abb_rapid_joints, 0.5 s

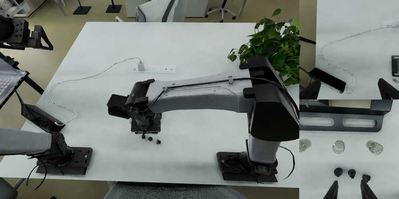R joints 76 120 93 -65 5 76, 105 25 60, 7 -5 -100, 1 -100 5, 37. L joints 12 77 98 -83 5 11, 280 395 318, 48 1 -87, 0 -100 -1, 95. Camera -83 5 563, 56 3 -83, 3 -100 -1
T_ROB_R: MoveAbsJ [76.4,119.7,93.2,-65.4,5.1,75.8], vmax, fine, tool0;
T_ROB_R: g_MoveTo 37.2;
T_ROB_L: MoveAbsJ [12.3,76.7,98.3,-82.9,5.5,11.4], vmax, fine, tool0;
T_ROB_L: g_MoveTo 94.5;

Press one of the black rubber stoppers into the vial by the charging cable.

T_ROB_R: MoveAbsJ [77.0,121.0,94.4,-62.5,4.0,76.0], vmax, fine, tool0;
T_ROB_R: g_MoveTo 37.8;
T_ROB_L: g_MoveTo 94.6;
